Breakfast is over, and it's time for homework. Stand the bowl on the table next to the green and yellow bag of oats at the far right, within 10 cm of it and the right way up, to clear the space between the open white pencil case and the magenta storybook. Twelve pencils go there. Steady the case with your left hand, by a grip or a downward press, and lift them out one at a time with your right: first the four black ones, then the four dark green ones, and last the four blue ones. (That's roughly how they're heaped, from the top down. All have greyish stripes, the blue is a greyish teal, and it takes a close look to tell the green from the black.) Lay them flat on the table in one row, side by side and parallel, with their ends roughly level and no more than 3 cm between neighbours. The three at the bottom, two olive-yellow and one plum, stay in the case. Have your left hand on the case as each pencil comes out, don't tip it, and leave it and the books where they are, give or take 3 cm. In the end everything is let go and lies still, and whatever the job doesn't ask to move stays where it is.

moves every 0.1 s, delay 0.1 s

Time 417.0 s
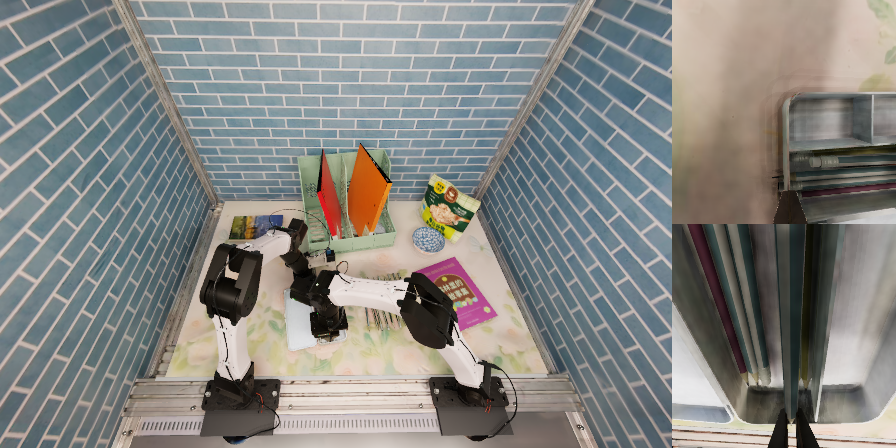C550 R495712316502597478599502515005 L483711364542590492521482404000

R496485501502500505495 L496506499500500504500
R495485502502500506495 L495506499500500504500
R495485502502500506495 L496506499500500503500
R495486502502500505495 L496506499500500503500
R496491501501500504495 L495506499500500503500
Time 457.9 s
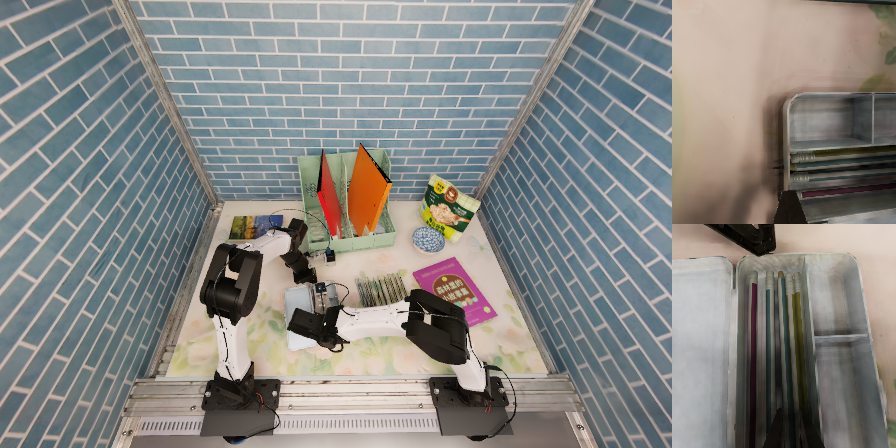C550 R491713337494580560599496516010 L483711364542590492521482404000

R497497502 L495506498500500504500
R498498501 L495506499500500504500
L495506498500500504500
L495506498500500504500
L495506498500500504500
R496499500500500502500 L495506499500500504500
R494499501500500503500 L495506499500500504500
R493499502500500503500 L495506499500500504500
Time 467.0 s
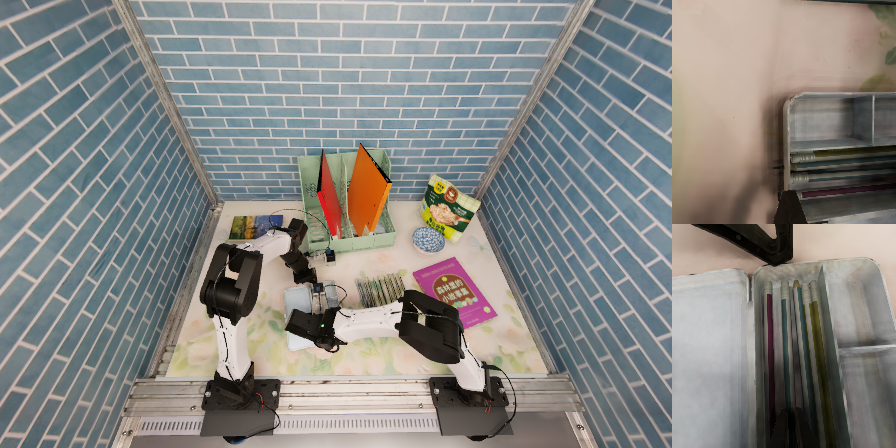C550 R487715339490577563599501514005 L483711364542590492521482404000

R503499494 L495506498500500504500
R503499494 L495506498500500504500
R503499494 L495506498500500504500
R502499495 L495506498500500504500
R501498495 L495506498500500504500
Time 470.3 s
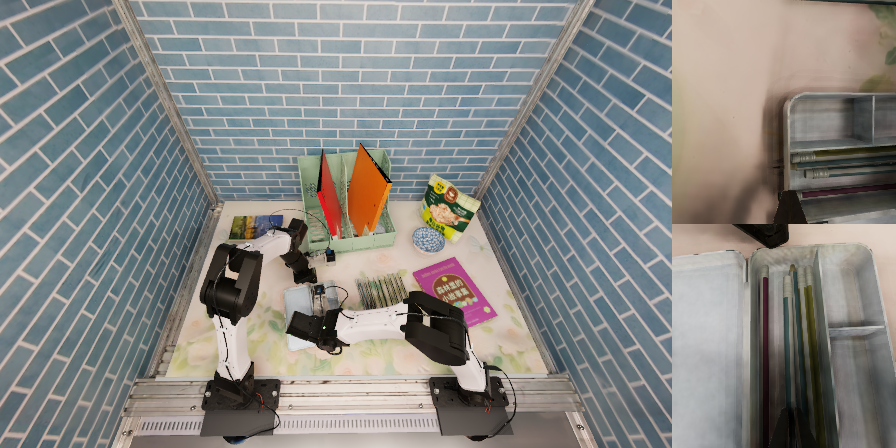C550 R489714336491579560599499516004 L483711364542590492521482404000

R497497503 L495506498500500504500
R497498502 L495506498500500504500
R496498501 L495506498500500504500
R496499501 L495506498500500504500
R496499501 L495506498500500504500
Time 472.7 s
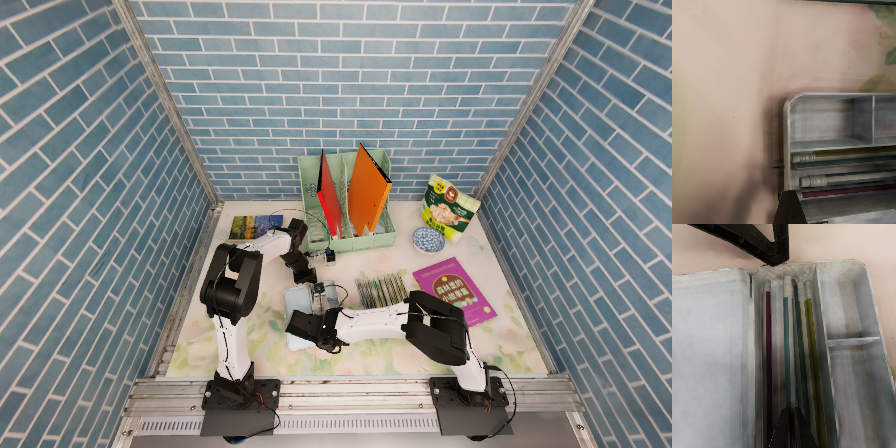C550 R488713337490578562599500515004 L483711364542590492521482404000

R508498502 L495506498500500504500
R507498500 L495506498500500504500
R506498500 L495506498500500504500
R505499500 L495506498500500504500
R506499500 L495506498500500504500
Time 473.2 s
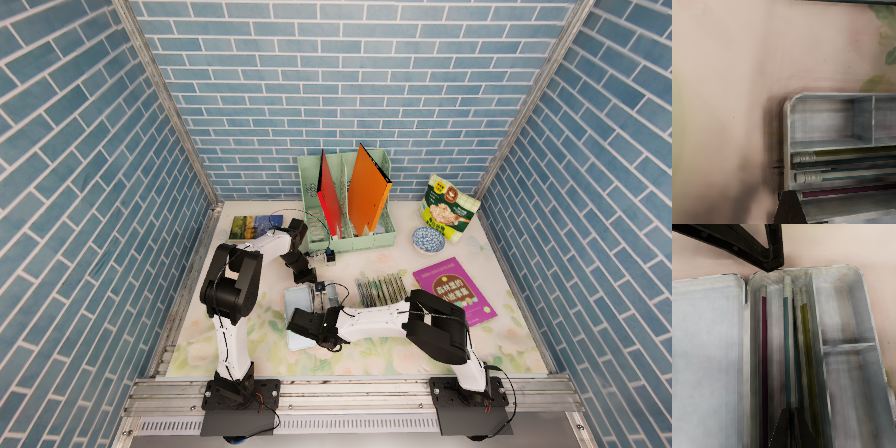C550 R489712338491578562599500515004 L483711364542590492521482404000

R504499499 L495506498500500504500
R502499499 L495506498500500504500
L495506498500500504500
L495506498500500504500
L495506498500500504500
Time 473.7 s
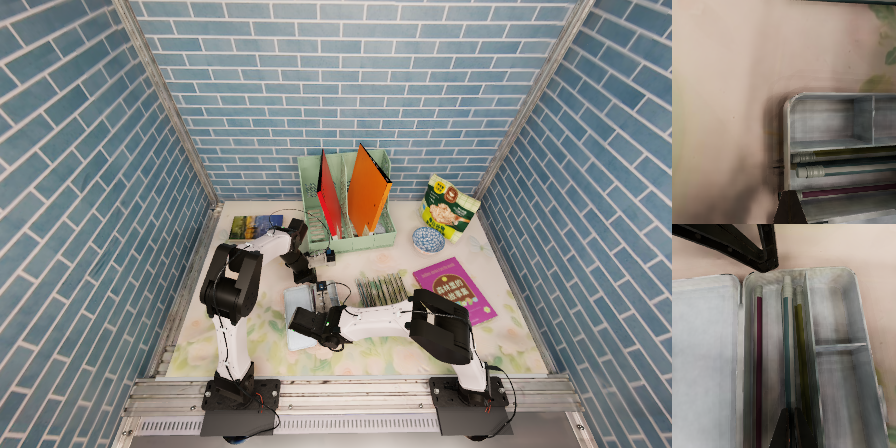C550 R490712338490578562599500516004 L483711364542590492521482404000

L495506498500500504500
L495506498500500504500
L495506498500500504500
R501502501500499499497 L495506498500500504500
R502505501501498497497 L495506498500500504500
R502506501501498496497 L495506498500500504500
R501506502501498496497 L495506498500500504500
R501506502501499497497 L495506498500500504500
R501506502 L495506498500500504500
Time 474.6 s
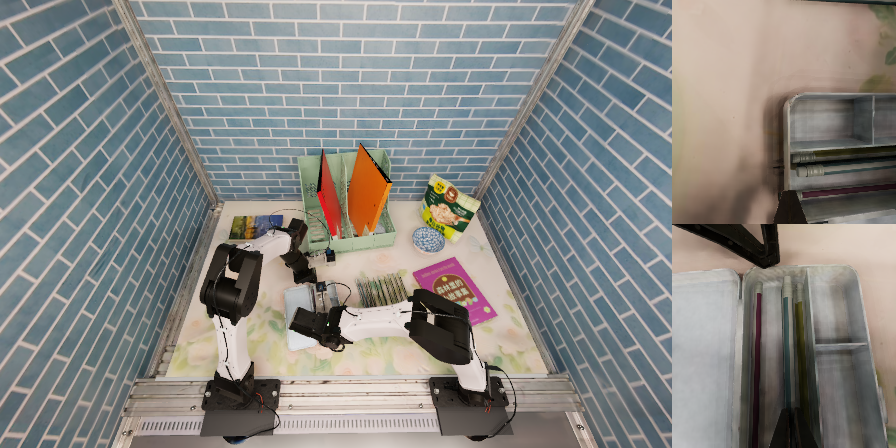C550 R490712338490578562598498518004 L483711364542590492521482404000

R501506502 L495506498500500504500
R501506502 L495506498500500504500
R501506502 L495506498500500504500
R501506502 L495506498500500504500
R501506502 L495506498500500504500
R501505501 L495506498500500504500
R501503501 L495506498500500504500
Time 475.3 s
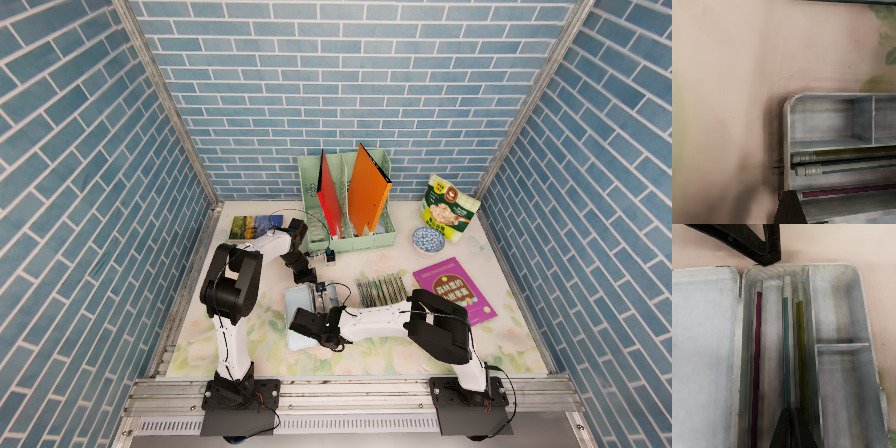C550 R490713338491578562598497518004 L483711364542590492521482404000

R501502501 L495506498500500504500
L495506498500500504500
L495506498500500504500
L495506498500500504500
L495506498500500504500
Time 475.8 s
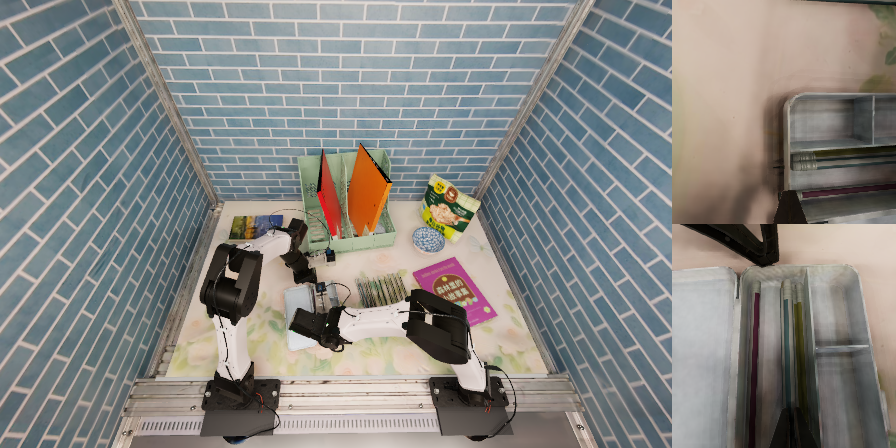C550 R490714338492578563598496518004 L483711364542590492521482404000

L495506498500500504500
R500501499499499500514 L495506498500500504500
R500501499499499500506 L495506498500500504500
L495506498500500504500
L495506498500500504500
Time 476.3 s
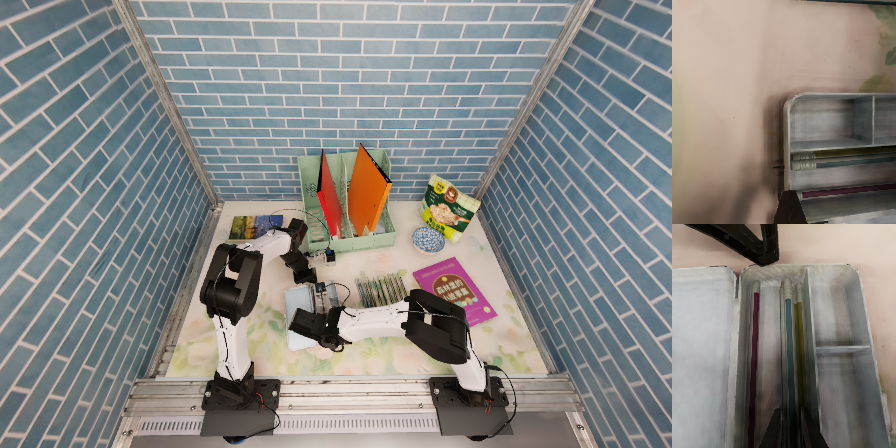C550 R490714338492578563598496518009 L483711364542590492521482404000

L495506498500500504500
L495506498500500504500
L495506498500500504500
R500500499 L495506498500500504500
R500501500 L495506498500500504500
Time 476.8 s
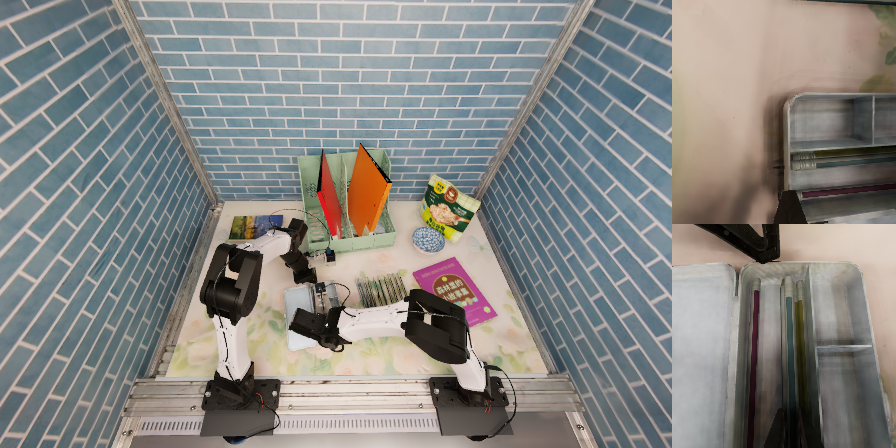C550 R490714338492578562598496519009 L483711364542590492521482404000

L495506498500500504500
R500502500 L495506498500500504500
L495506498500500504500
L495506498500500504500
L495506498500500504500
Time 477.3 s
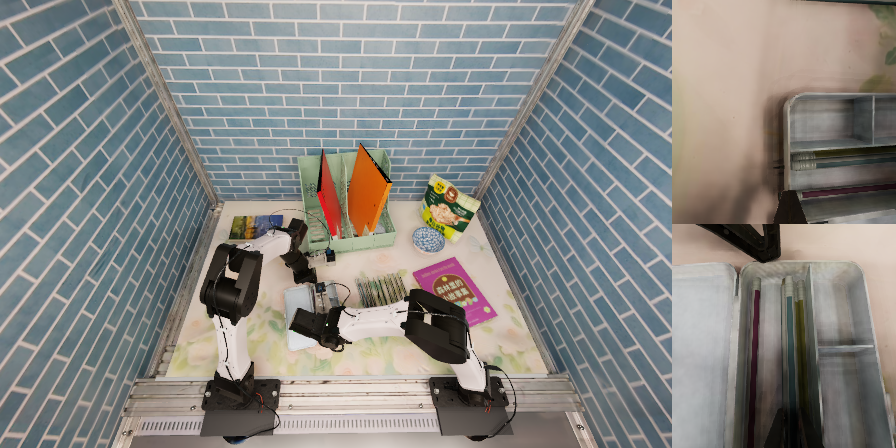C550 R490715338491578562598496519009 L483711364542590492521482404000

L495506498500500504500
L495506498500500504500
L495506498500500504500
L495506498500500504500
L495506498500500504500
L495506498500500504500
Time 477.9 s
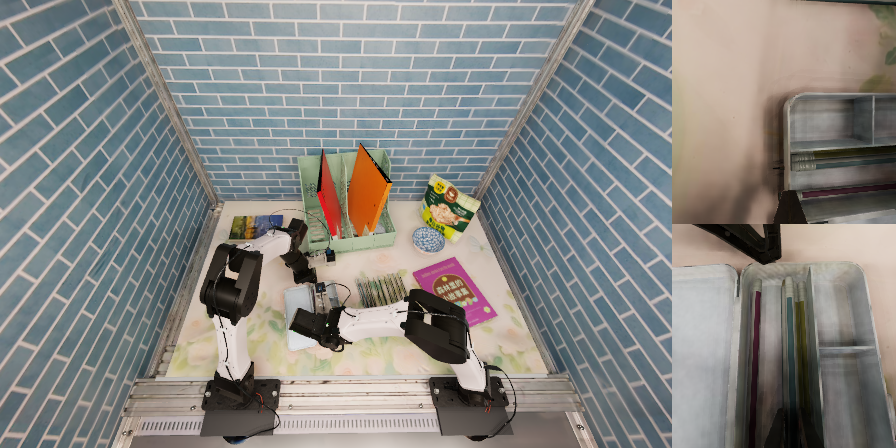C550 R490715339491578562598497518009 L483711364542590492521482404000

L495506498500500504500
L495506498500500504500
L495506498500500504500
L495506498500500504500
R501501499499500498491 L495506498500500504500
R502500499499500498491 L495506498500500504500
R502501498499500498495 L495506498500500504500
L495506498500500504500
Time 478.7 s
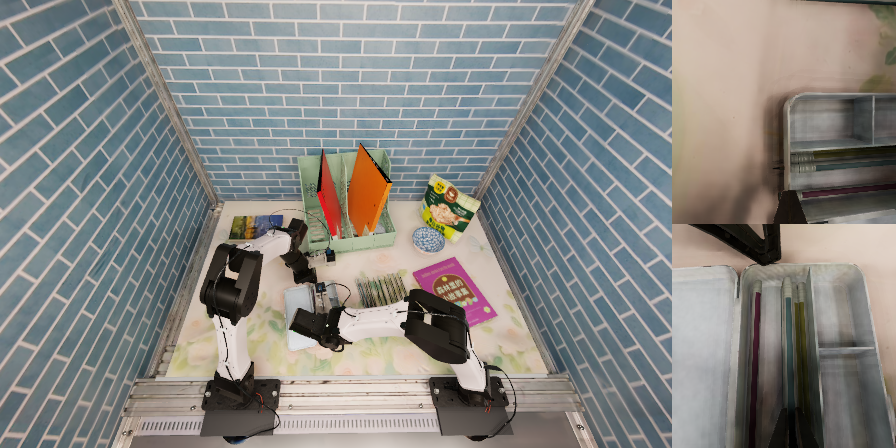C550 R490715339491577563598497518005 L483711364542590492521482404000

L495506498500500504500
L495506498500500504500
L495506498500500504500
L495506498500500504500
L495506498500500504500
L495506498500500504500
L495506498500500504500
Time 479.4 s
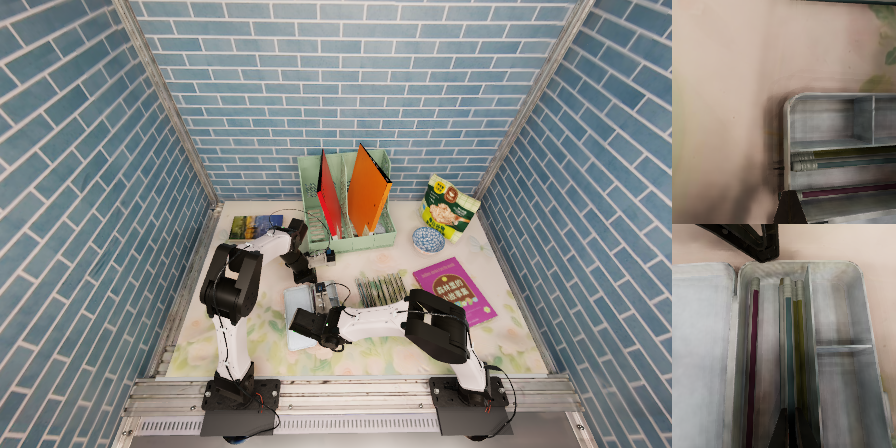C550 R491714338492578562598495519005 L483711364542590492521482404000

L495506498500500504500
L495506498500500504500
L495506498500500504500
L495506498500500504500
L495506498500500504500
L495506498500500504500
R499496501 L495506498500500504500
R500493500 L495506498500500504500
R501488501 L495506498500500504500
R502484501 L495506498500500504500
R505479501 L495506498500500504500
R507475501 L495506498500500504500
